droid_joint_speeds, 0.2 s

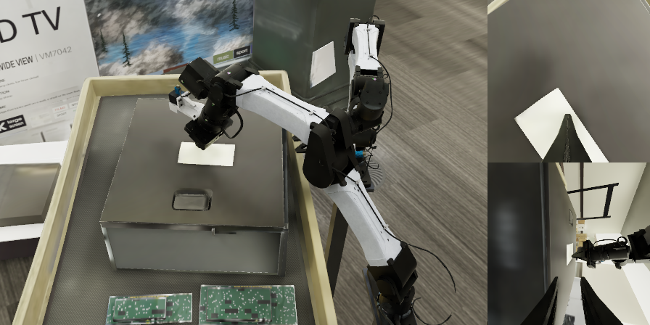R joints 80 30 23 -21 62 -61, 176 -79 220, 94 26 -22, 23 -2 97, 33. L joints -41 132 137 -69 1 -1, 407 -126 189, 31 -30 -90, -65 -76 2, 0. Camera 348 843 1012, -3 -74 -68, -100 5 0

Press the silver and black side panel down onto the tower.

[0.00, 0.00, 0.00, 0.00, 0.00, 0.00, 0.66, 0.00, -0.02, -0.02, 0.04, 0.00, 0.00, 1.00]
